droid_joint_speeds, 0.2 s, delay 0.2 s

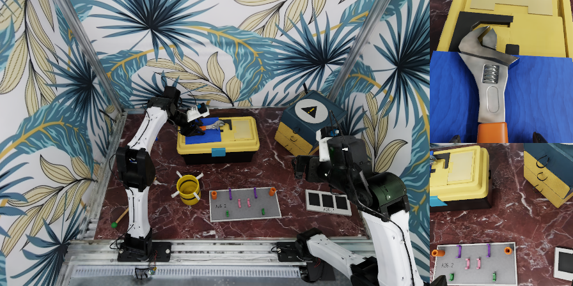R joints 21 56 97 -86 8 19, 188 -256 371, 68 13 -72, 4 -99 -14, 94. L joints -12 125 123 -67 43 60, 455 90 197, 10 -71 -70, -99 -15 2, 51. Camera -146 11 974, 56 2 -83, 0 -100 -2

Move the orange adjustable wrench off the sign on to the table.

[0.00, 0.00, 0.00, 0.00, 0.00, 0.00, 0.00, 0.00, 0.00, 0.01, 0.02, -0.03, -0.01, 0.91]
